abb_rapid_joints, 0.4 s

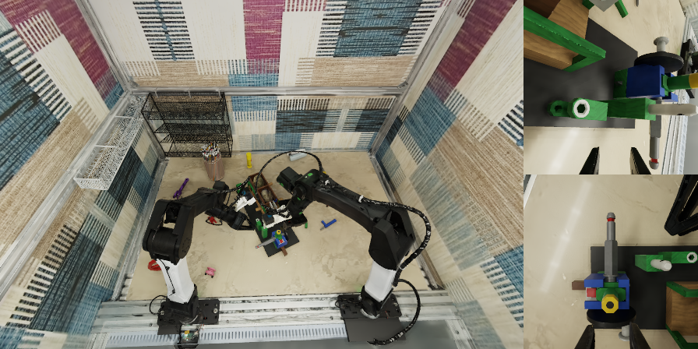R joints 40 105 90 -69 -22 -73, 244 -24 143, -17 35 -92, 91 41 -1, 28. L joints -14 107 63 -46 54 32, 277 96 77, -20 -79 -58, -63 -36 69, 24. Camera -111 61 889, 62 -2 -78, -3 -100 0
T_ROB_R: MoveAbsJ [39.9,104.8,90.0,-68.7,-21.6,-73.3], vmax, fine, tool0;
T_ROB_R: g_MoveTo 27.8;
T_ROB_L: MoveAbsJ [-14.4,107.4,63.4,-45.5,54.4,31.7], vmax, fine, tool0;
T_ROB_L: g_MoveTo 24.3;

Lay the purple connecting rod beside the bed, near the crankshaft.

T_ROB_R: g_MoveTo 28.6;
T_ROB_L: MoveAbsJ [-9.3,109.2,66.8,-39.0,43.4,30.3], vmax, fine, tool0;
T_ROB_L: g_MoveTo 25.0;
